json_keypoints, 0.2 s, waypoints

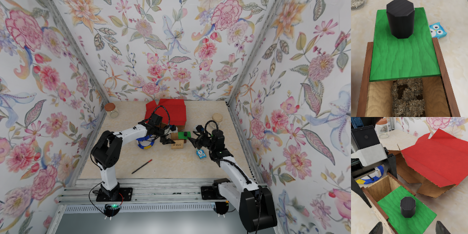R 293 -160 176, 64 70 -32, 73 -68 -1, 56. L 317 -45 102, -5 -81 -59, -100 5 2, 68. Camera -121 -50 881, 63 -1 -78, -2 -100 0
{"right": {"points": [216.3, -243.6, 214.5, 265.2, -134.2, 176.0, 321.1, -185.8, 175.3]}, "left": {"points": [323.7, 51.5, 172.9, 273.4, -43.1, 103.2, 361.4, -47.4, 101.3]}}

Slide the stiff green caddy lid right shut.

{"right": {"points": [216.7, -242.5, 212.4, 265.1, -132.8, 173.9, 321.3, -184.6, 173.1]}, "left": {"points": [325.1, 53.0, 172.6, 281.8, -41.8, 101.7, 358.9, -44.8, 100.6]}}
